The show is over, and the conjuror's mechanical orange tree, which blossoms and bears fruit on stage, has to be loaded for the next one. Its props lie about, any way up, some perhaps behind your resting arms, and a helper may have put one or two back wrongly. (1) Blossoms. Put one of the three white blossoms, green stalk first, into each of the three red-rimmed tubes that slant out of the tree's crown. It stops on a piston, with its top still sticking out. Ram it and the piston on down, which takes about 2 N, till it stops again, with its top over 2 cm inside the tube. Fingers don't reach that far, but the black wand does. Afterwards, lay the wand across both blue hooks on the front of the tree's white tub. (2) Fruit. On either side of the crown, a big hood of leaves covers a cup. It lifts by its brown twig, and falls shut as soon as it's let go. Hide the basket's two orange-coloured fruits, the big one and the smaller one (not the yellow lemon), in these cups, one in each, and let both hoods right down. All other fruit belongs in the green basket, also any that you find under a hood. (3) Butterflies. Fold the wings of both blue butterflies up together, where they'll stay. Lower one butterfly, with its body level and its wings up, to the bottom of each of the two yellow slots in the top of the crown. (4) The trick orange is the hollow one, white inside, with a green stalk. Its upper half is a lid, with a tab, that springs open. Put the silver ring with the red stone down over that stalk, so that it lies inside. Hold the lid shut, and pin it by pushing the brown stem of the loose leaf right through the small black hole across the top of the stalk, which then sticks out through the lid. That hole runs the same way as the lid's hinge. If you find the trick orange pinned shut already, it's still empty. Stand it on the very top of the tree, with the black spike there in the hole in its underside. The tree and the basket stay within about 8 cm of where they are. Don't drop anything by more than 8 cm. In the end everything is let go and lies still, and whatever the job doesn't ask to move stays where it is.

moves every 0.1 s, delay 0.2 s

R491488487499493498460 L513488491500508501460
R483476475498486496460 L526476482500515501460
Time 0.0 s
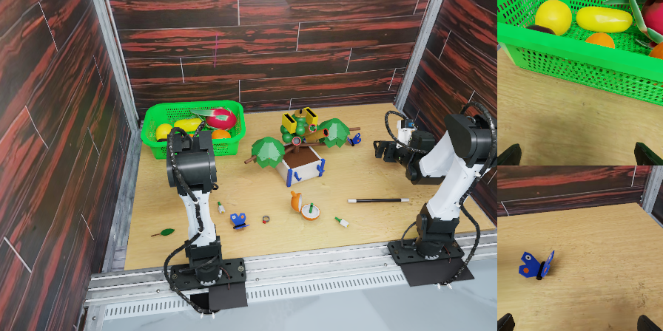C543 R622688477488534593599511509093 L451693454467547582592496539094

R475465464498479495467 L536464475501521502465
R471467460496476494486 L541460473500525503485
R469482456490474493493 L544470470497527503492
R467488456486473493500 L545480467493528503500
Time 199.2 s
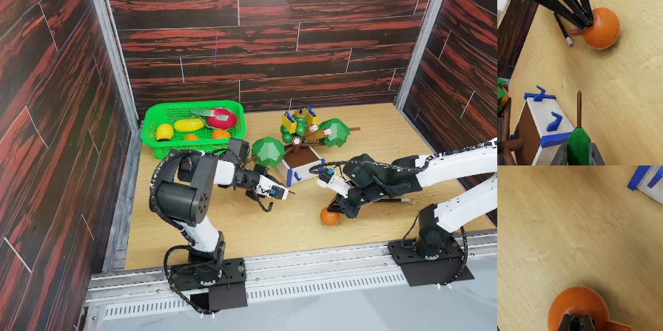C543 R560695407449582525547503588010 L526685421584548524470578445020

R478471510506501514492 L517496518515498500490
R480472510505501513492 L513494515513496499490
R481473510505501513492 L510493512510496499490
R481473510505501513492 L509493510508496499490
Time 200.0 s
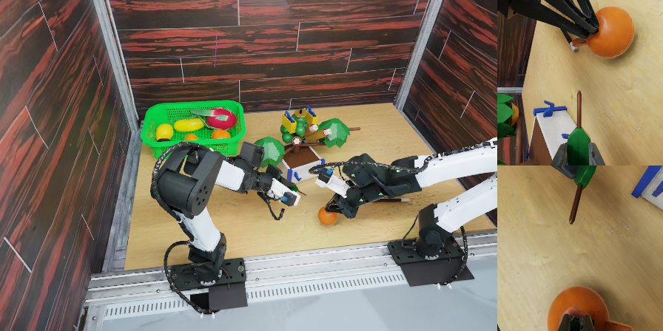C543 R559693407446580525546503589009 L535687420584547525467583455020

R482474509505501512492 L505490511507495498490
R483475508505501512492 L503490513507495498490
R483475508505501512492 L502489513507496497490
R483475508504501511492 L502489513507496497490
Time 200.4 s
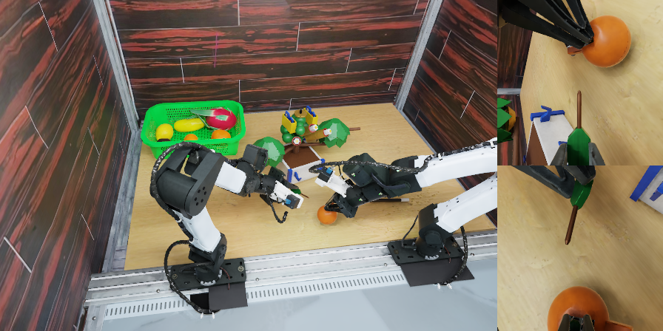C543 R558693407445580525546503589009 L536688419584548526466583455020

R484476507504501511492 L502489513507496497490
R484476507504501511492 L502489513507496497490
R484476507504501511492 L502489512507496497490
R484476507504501511492 L502489512507496497490
R484476507504501511492 L502490512507496498490
R485477507504501510492 L502490512507496498490
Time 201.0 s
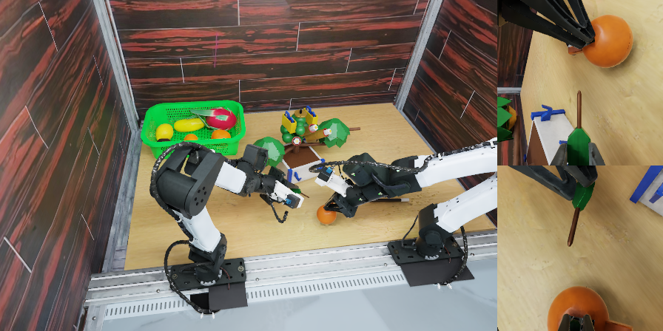C543 R558693407445579526546503589009 L536687419584548526467583455020

R487480506504500509492 L502489512507496498490
R490485505503500506492 L502489512507497497490
R492488504502500505492 L502489512507497497490
R494489504502500504492 L502489512507497497490
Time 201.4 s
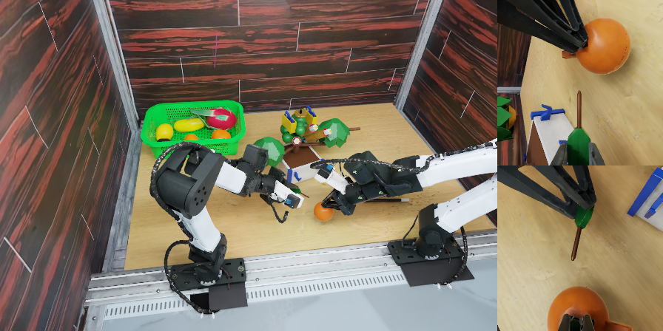C543 R556690408440575527546504589009 L536687419584548526467583455020

R494490504502500503492 L502489512507497497490
R494490503502500503492 L502489511507497497490
R494490503502500503492 L502489511507497497490
R494490503501500503492 L502489511507497497490
R494490503501500503492 L502489511507497497490
R494490503502500503492 L502489511507497497490
R494490503502500503492 L502490511507497498490
